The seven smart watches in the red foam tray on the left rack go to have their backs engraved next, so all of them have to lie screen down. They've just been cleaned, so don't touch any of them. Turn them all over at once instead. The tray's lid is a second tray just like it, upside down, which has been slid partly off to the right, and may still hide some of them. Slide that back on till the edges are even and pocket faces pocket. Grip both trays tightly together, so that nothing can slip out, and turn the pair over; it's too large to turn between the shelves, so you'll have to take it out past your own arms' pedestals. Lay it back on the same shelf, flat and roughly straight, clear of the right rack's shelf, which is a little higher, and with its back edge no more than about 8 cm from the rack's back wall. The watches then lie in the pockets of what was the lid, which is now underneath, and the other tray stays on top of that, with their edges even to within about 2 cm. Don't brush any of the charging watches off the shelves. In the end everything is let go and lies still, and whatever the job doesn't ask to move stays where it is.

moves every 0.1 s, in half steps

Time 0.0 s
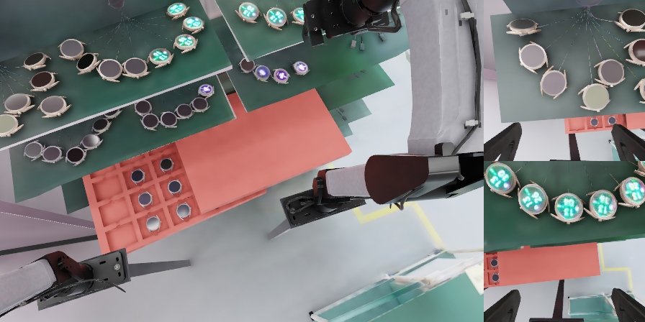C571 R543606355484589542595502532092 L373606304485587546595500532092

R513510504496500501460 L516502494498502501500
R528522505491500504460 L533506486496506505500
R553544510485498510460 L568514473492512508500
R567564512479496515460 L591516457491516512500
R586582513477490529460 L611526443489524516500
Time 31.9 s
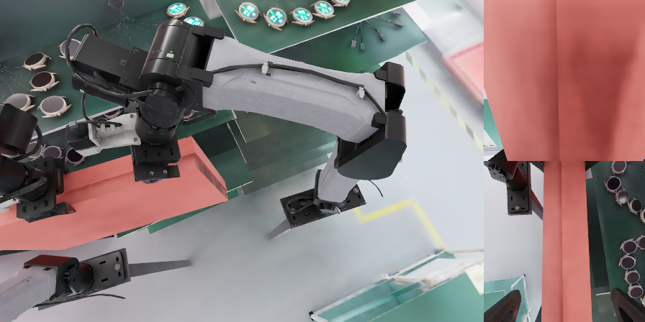C571 R457619295459590487472501596091 L411645282505600500473501596060

hold
hold
hold
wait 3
R498508499
R496516501
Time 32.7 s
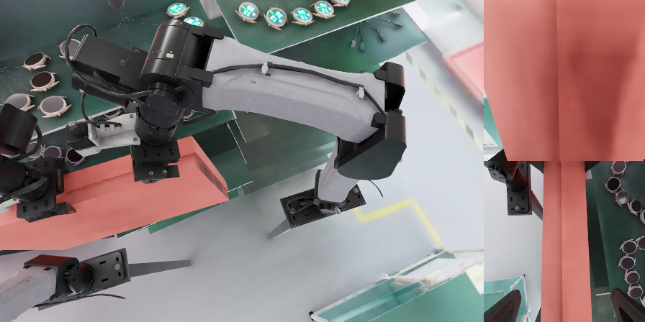C571 R457619295458590487472501596091 L412645282505600500473501596060

R492538500
R491562495496500499500
R489580493
R486578492
R482562491496500505500
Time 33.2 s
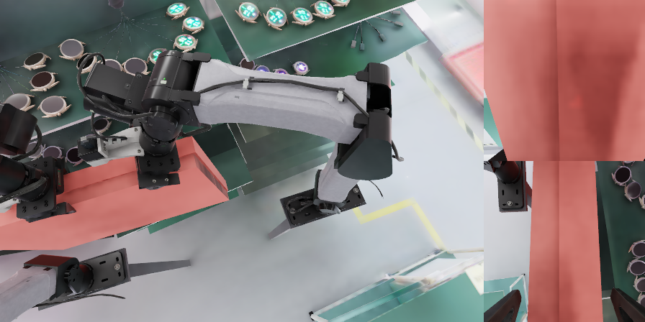C571 R455632295460591486472502596091 L412645282505600500473501596060

R482552491494502507500
R488532492494502507500
R493516494495502505500
R500508494495502503500
R504508493494502500500
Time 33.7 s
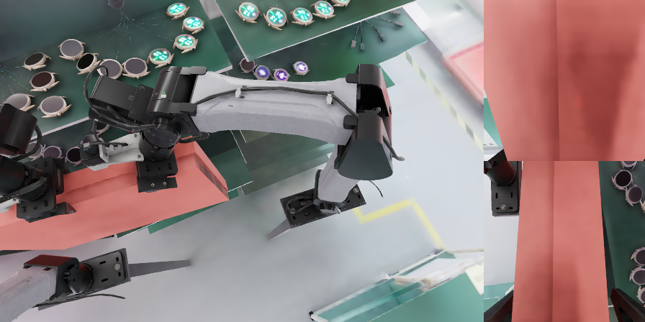C571 R452636295457589487472500596091 L412645282505600501473501596060

R508508492494502498500
R511510491492502498500
R510506492494502498460
R506500493496500499460
R503494497498500501460
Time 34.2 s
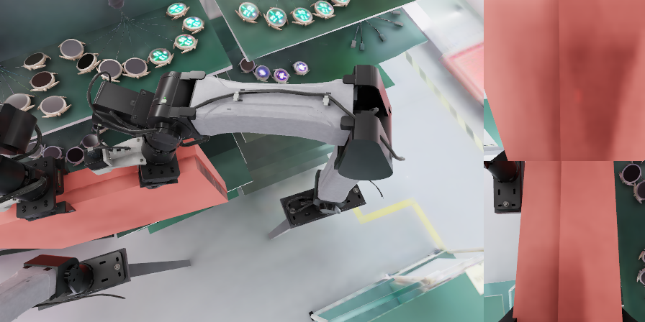C571 R453639293459590485471503596060 L412645282505600501474501596057

R501490502499502502460 L500500500498498499460
R499490502499504502460 L500500500498498499460
R499490502499502502460 L500500500498498499460
R499490502499502502460 L502500501
R499490502
R499490502
R499492502
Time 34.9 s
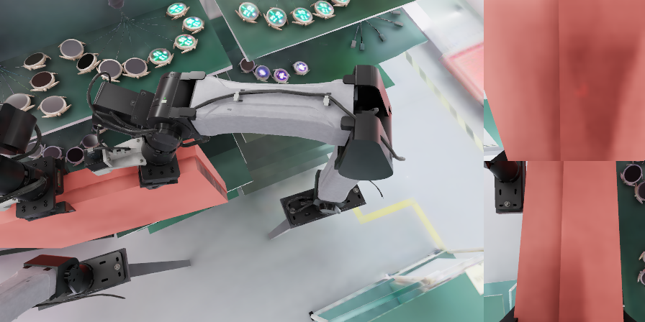C571 R453639293459590484471503596059 L412645282505600501474500597057

R499492502
R499492502
R499494502
R499494502
R499494502 L500504500
R498494501
R498494501
R498494501
R498494501
R498494501
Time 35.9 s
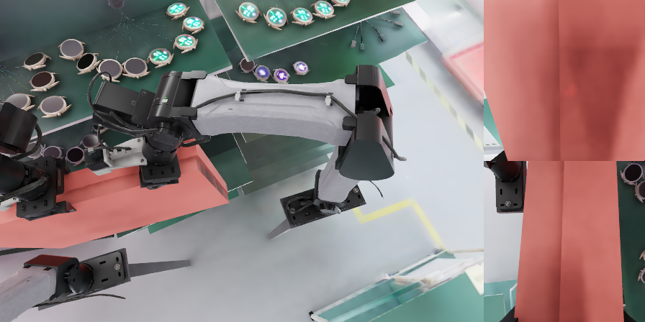C571 R454638293459590484471504596059 L412645282506600500475501597057

R496496501
R487484501500502508490
R479474500500500515490
R479474500500500515490 L498502499500498500533
R479474500498500514490 L498502499500498500533
R479474500500500515490 L499504498499500502528
R469470500502494521490 L496506493499506504500
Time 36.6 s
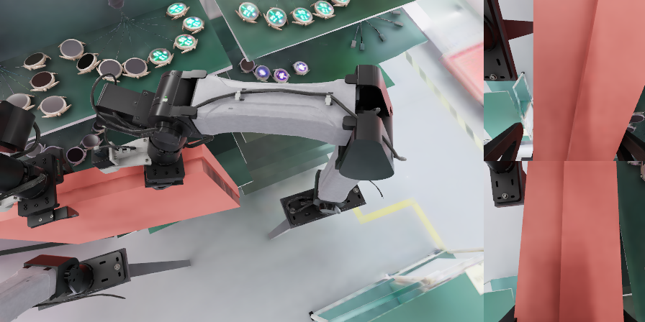C571 R458640293466593485477507597060 L413644283508600502469500595089

R453464497505488528490 L494508492497510503500
R443458497503486534490 L494508490497510503500
R443458497503486534490 L494508490497508503500
R445460497503488534490 L494488490499508504500
R445460497504490532490 L494470490501506502500
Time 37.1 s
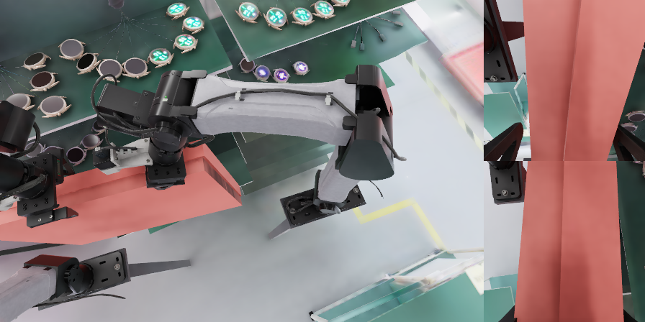C571 R457640293465592484475507596060 L413644283508600502472500596089

R449462498502492530490 L492442492520504501500
R456466500501496525490 L490414491537502500500
R465470501502498521490 L490412485541504501500
R472474503502500517490 L490422483534508503500
R479478502503500513490 L490452485523536513500
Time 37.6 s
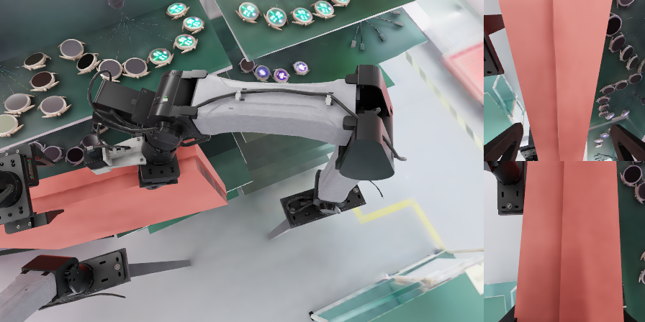C571 R453638293458589483471504596060 L412630283509596527476476594089

R485482502501502511490 L489470489516562523500
R491486502500502506490 L486484490513598537500
R496492501 L486488492512626547500
R498496499 L483490493512644553500
L483490493513652558500
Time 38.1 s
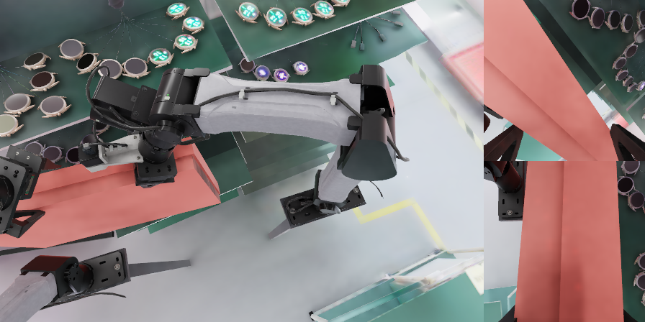C571 R451635293454588484471503596060 L411629282509595529540470587089

L483490493513656558500
L483490495515658558500
L479488502518660557500
R505504497 L479488507520662557500
R507506491501492498490 L478488511522662556500
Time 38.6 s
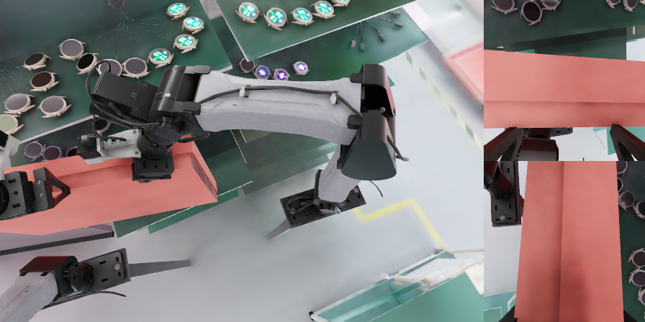C571 R450635296452587487477501597060 L409629278509597524598487515089

R509506484499490496490 L481488516526664555500
R509508482499488496490 L484484529533666553500
R509508482499488496490 L487482546540670550500
R509508484499488496490 L491480562544666545500
R509508482499490496490 L498478574548660538500
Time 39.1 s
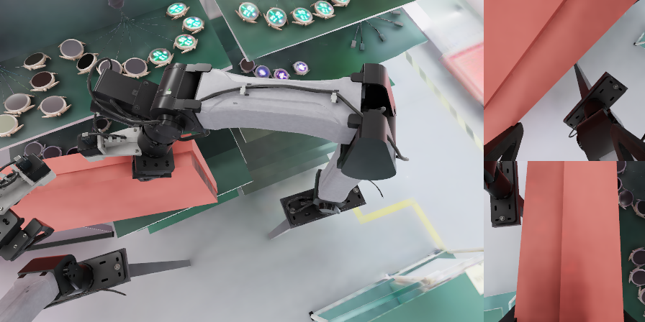C571 R450635296452587487478502597060 L405631270505599514580505440089

R507508481501488496490 L508478583545634525500
R504506478502488499490 L518480586542610512500
R502506478504486499490 L528480587539578500500
R498504477504486501490 L534480588538556490500
R498504477504486501490 L540478588538542483500
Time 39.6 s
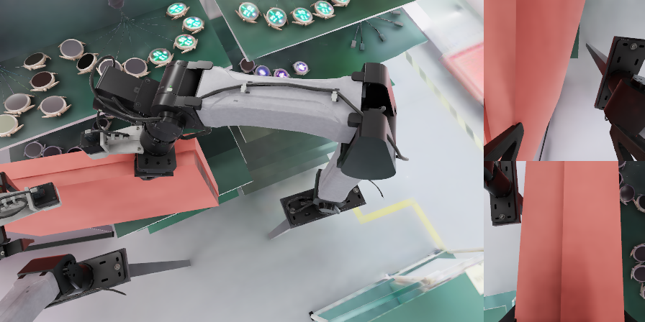C571 R452635297453587486479504598060 L401631269496599514538514409088

R498504477504486501490 L542478588539534480500
R498504477504486501490 L544478589537530477500
R498504477504486501490 L546478589537528477500
R496504476504486501490 L546478589538526475500
R496504476504486501490 L546478589538524475500
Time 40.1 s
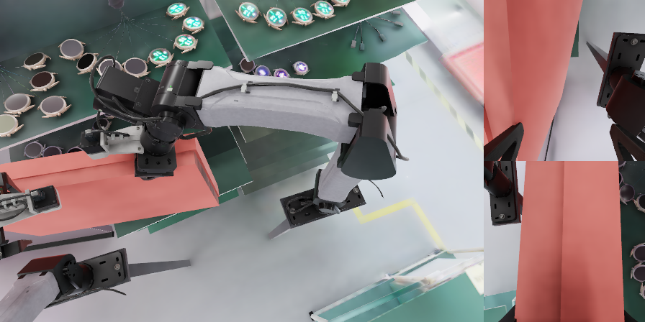C571 R452635297454587486479504598060 L400631269496599514535514407088

R496504476504486501490 L546478589538524475500
R496504476504486501490 L546478589538524475500
R496504476504486501490 L546478589538524475500
R496504476504486501490 L546478589538524475500
R496504476504486501490 L546478589538524475500
R500500500500500500490 L500500500500500500500
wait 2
L503500505
L505500505
L505500505
L507502498513502499500
L508502492525502501500
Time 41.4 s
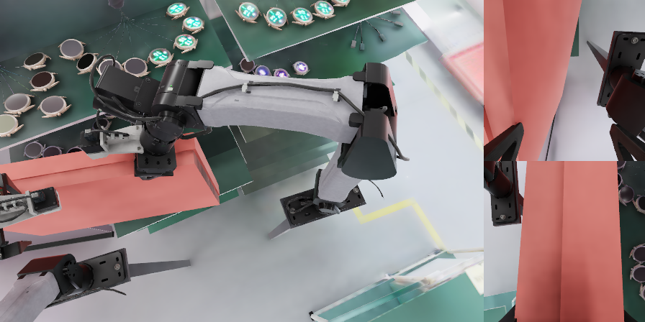C571 R452635297453587486478504597060 L400631268495599515534515407088

L511494491533502501500
L513480497539502500500
R502504509499508498490 L514466518538506498500
R502504515499512498490 L517460530534506497500
R498504522501514498490 L518448548531508494500
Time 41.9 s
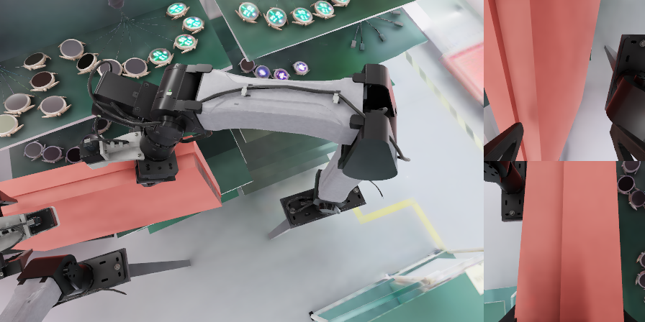C571 R452635293454587482472505596060 L402629265495594533530533410089

R496502522502514501490 L521432566531512492500
R496502522502512501490 L521434582525512490500
R497502520502510501490 L525446596518518488500
R495502517504508501490 L525462598513520489500
R496502513504506501490 L526466592513520489500
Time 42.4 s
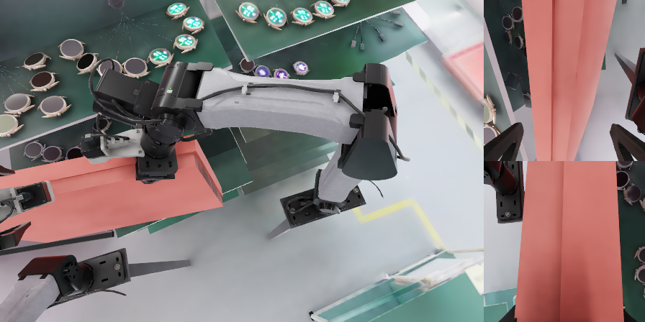C571 R452635295454588484476505597060 L404621276500592540526538411089

R496500507 L523470567515516492500
R495500503 L519474545516512494500
R494500498 L515478527514510494500
R494500498 L513480522514508495500
R494500498 L513480520512506495500
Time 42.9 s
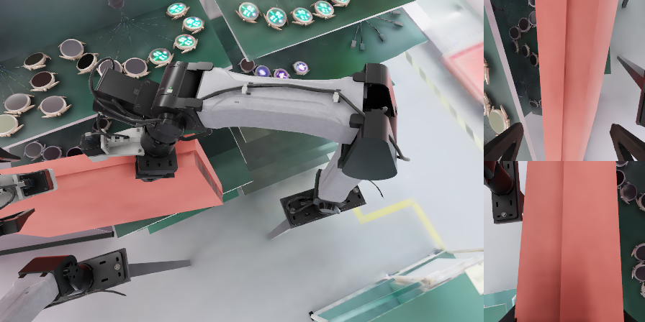C571 R452635296454588486478504598060 L406620282504591541522539411089

R496500499 L511480520512504495500
L510482517509504496500
L507488512507502498500
L504496507
hold
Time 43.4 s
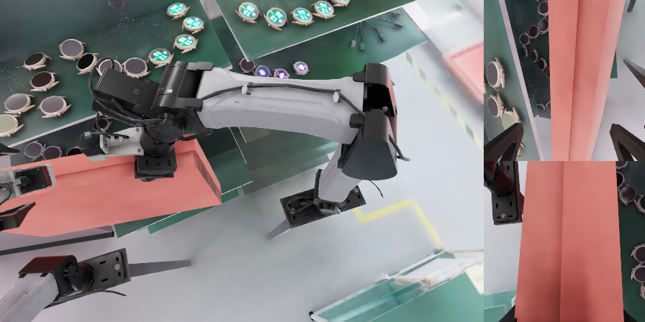C571 R452635296454588486478504598060 L407617284506589546521544413089

hold
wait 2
L494510500496500501500
L489518503491502502500
L484532504484502504500
L481544503479502507500
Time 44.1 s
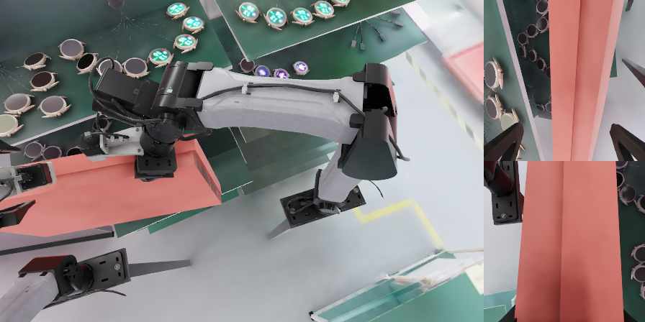C571 R452635296454588486478504598060 L406619286506590543520541411089

L482556503472504505500
L482566503465502505500
L486572505462502504500
L491576502460502503500
L493576494458502503500
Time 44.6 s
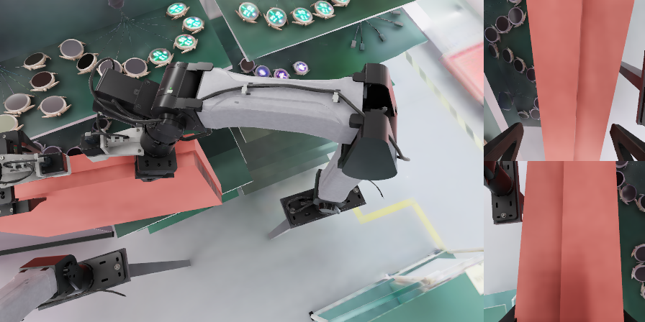C571 R452635296454588486478504598060 L405630289507597523519522404089

L495574488456500502500
L497564482453502504500
L499556481451500503500
L496538478464500504500
L493520473476498506500
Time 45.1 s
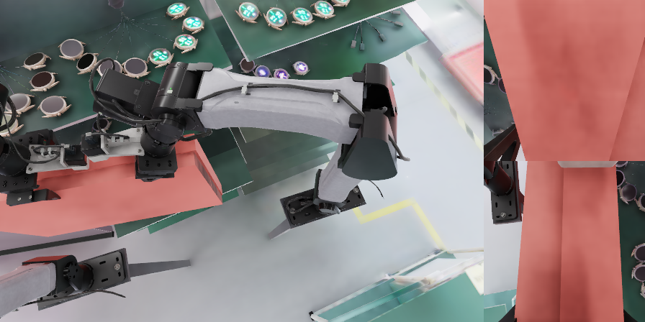C571 R452635296454588486478504598060 L406640291509600502517500401089

L490506470486498506500
R497496497 L490504470488498507500
R497496497 L490504470488498507500
R496496499 L490502470488498507500
R498496499 L491502471488498505500
R498496499 L493502473489498503500
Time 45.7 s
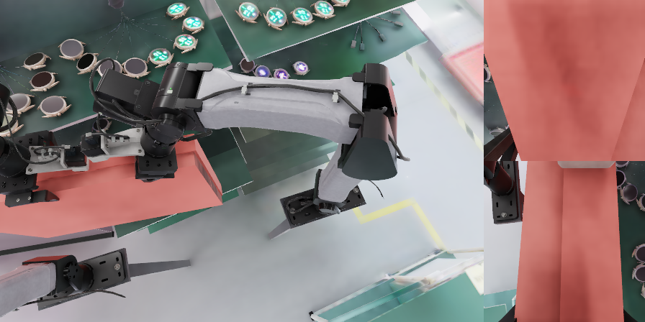C571 R452635296454588486478504597060 L405640290507600500517498401089

L496502478491498502500
L498502485494498500500
L499502489
L500502494
hold
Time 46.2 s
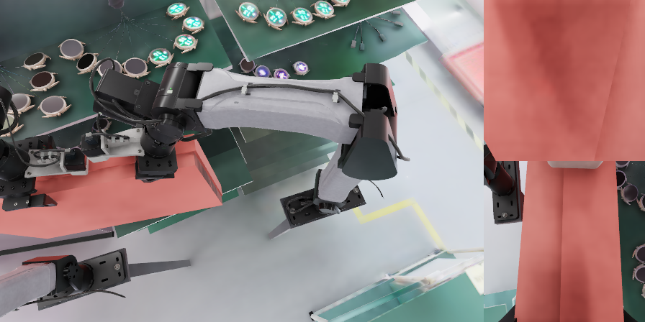C571 R452635296454588486478504597060 L405640288506600496517495402089

hold
hold
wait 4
L501500502500500500460
L501500502500500500460
L501500502500500500460
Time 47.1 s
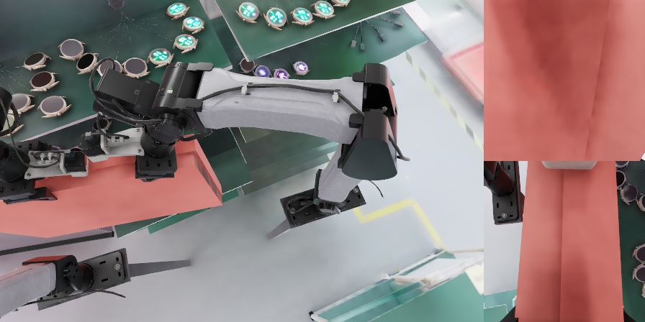C571 R452635296454588486478505597058 L405640287506600495518494402058

R499498502500500500460 L500500506502500501460
R498498501500500500460 L500500506502500499460
R498498501500500500460 L500500506502500501460
R498498499500500500533 L501500504
R498498499500500500533 L501500504
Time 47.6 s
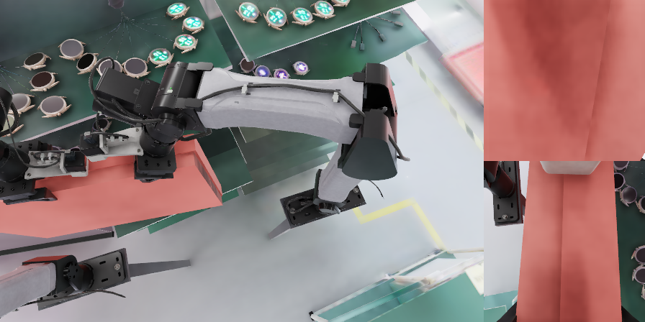C571 R449631296448584485477503597075 L405641287506600495518494402060

R502500501500500500527 L500500506502500499460
R546558500500502471500 L502496509504500499460
R566606500497504449500 L504494509505502497460
R567614498496504447500 L506494508
R570586501495504449500 L505494505
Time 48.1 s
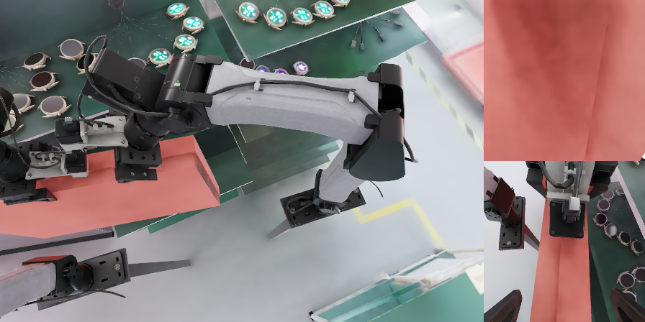C571 R443623296436576486476498597089 L404641287505600495518494402060

R574546504496504453500 L505494505
R582478504498502462500 L505494504
R587420509498502470500 L505494504
R610402522500508479500 L509494505507494498490
R641418530498514479500 L511492505511488497490
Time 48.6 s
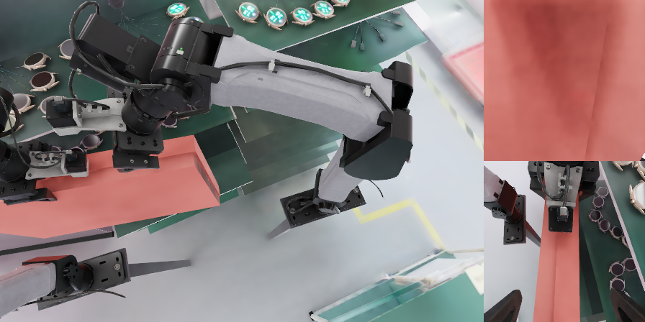C571 R448614298440579487477498597089 L404641287505600495518494402060

R679458535497524481500 L514496510515482498490
R694460535498532491500 L517500515518478501490
R696486527501538502500 L524504519522474504490
R687516522501542504500 L529510523521472506490
R652546519499542504500 L534510526523470508490
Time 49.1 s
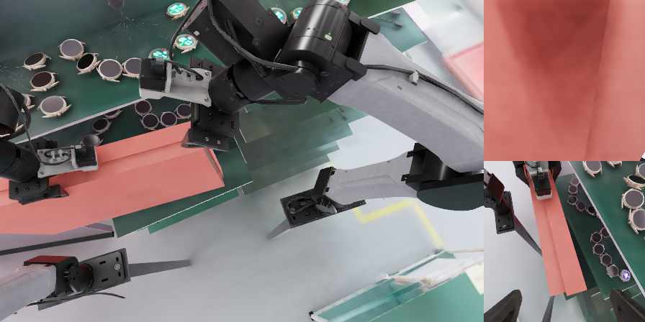C571 R480606307432574504498494600089 L410641289504600503528502404060

R621550521500542508500 L534508534528468512490
R590550519500536508500 L537506537533466515490
R575546514500532506500 L538502544541466517490
R559538512499526504500 L542498545550466516490
R547534509498522501500 L543496547554468515490
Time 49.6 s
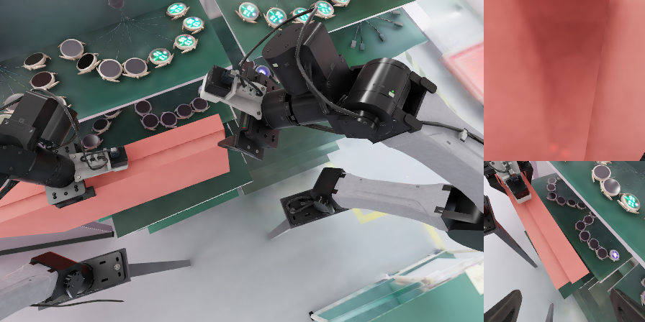C571 R494612310427566518517491598089 L421644290496599513536513408060

R536528506494518498500 L544494545561470513490
R529522502493512494500 L546492544568472510490
R525520499492510492500 L542496545572474509490
R523520498492508490500 L537496546576474509490
R524522496492508490500 L530508550582474512490
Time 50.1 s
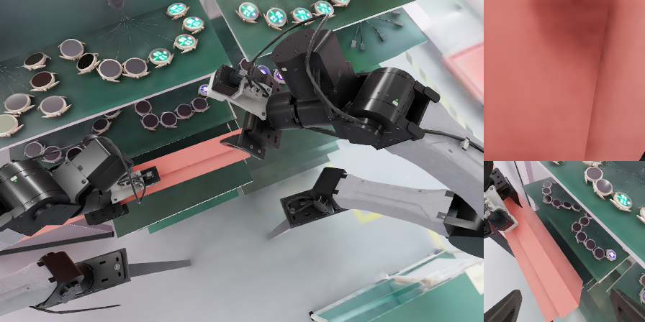C571 R495613311425563521520491598089 L433650286489594531535533412060

R526522497492508490500 L524514554588474514490
R524522494492506490500 L513522559593474515490
R522522494492504490500 L507524566598476514490
R519522491492502490500 L499522572602478515490
R514520494494502490500 L495514571604482514490
